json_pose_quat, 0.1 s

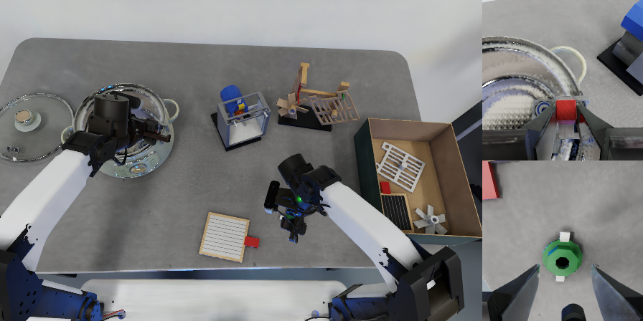R 232 -190 57, 0 -1 -100, 94 -33 0, 49. L 437 178 162, 66 -26 -70, -31 -95 5, 18. Camera 15 -4 852, 42 -6 -90, -1 -100 6
{"right": {"position": [0.232, -0.190, 0.057], "rotation": [0.002, 0.815, 0.580, -0.003], "gripper": 0.049}, "left": {"position": [0.437, 0.178, 0.162], "rotation": [0.084, 0.912, -0.137, 0.377], "gripper": 0.018}}

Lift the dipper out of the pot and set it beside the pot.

{"right": {"gripper": 0.050}, "left": {"position": [0.436, 0.179, 0.181], "rotation": [0.085, 0.912, -0.138, 0.377], "gripper": 0.000}}
